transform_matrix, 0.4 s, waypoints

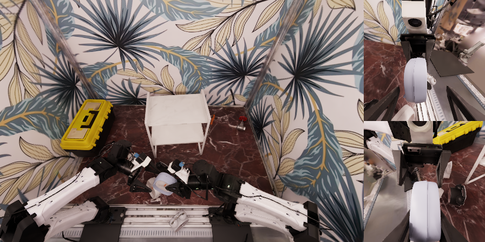R 89 -23 225, 8 89 -44, 91 -25 -32, 39. L 99 47 232, -37 -91 -20, -89 29 35, 86. Camera -104 -67 889, 62 -1 -78, 0 -100 1
right matrix: 0.398 0.914 0.084 0.089 0.376 -0.245 0.894 -0.023 0.837 -0.324 -0.441 0.225; gripper: 0.039
left matrix: 0.261 -0.892 -0.370 0.099 -0.305 0.288 -0.908 0.047 0.916 0.350 -0.197 0.232; gripper: 0.086

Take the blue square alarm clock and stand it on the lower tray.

right matrix: 0.398 0.914 0.082 0.089 0.376 -0.244 0.894 -0.023 0.837 -0.325 -0.441 0.225; gripper: 0.019
left matrix: 0.252 -0.912 -0.323 0.101 -0.282 0.250 -0.926 0.016 0.926 0.325 -0.194 0.231
